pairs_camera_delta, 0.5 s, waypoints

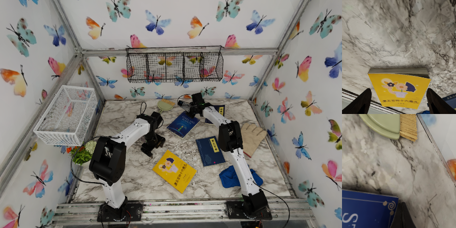R 114 -21 1138, -38 6 92, 47 -85 25, 0. L -83 204 865, 14 72 68, 62 -60 50, 79. Camera 878, 0 -64 -77

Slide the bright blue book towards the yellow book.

R: position x=-59 y=+41 z=-30 rotation rx=-1.7 ry=-6.8 rz=-12.7 | L: position x=+0 y=+0 z=+0 grip=+1
